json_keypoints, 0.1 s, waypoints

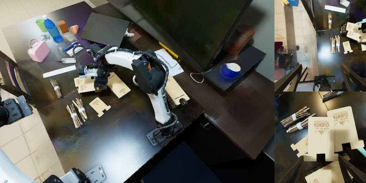R 401 -33 103, 13 45 -88, 93 -36 -5, 88. L 273 278 303, 47 0 -89, 3 -100 2, 94. Camera -111 23 767, 45 -29 -85, -53 -85 1
{"right": {"points": [385.8, -87.3, 209.4, 350.8, -13.5, 106.3, 451.1, -52.7, 100.6]}, "left": {"points": [217.1, 278.2, 409.2, 274.7, 221.4, 303.9, 271.1, 335.4, 302.1]}}

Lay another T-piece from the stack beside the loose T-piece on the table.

{"right": {"points": [316.2, -66.7, 223.7, 312.7, 11.8, 120.7, 391.5, -45.9, 120.4]}, "left": {"points": [217.0, 278.2, 409.4, 274.6, 221.4, 304.1, 271.0, 335.3, 302.3]}}
